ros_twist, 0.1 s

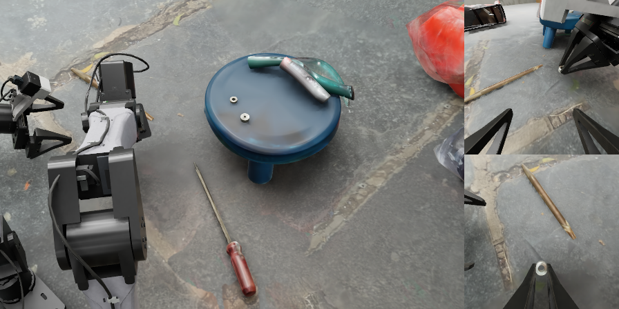R 325 255 60, 25 53 -81, 89 -45 -2, 16. L 259 355 68, 78 -43 -46, -48 -88 -1, 92. Camera 13 -320 856, 43 38 -82, 66 -75 0

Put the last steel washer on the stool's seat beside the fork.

right_twist: {linear: {x: -0.009, y: -0.014, z: 0.174}, angular: {x: -0.04, y: 0.04, z: 0.01}}
right_gripper: {position: 0.000}
left_twist: {linear: {x: 0.000, y: 0.000, z: 0.000}, angular: {x: 0.00, y: 0.00, z: 0.00}}
left_gripper: {position: 0.092}
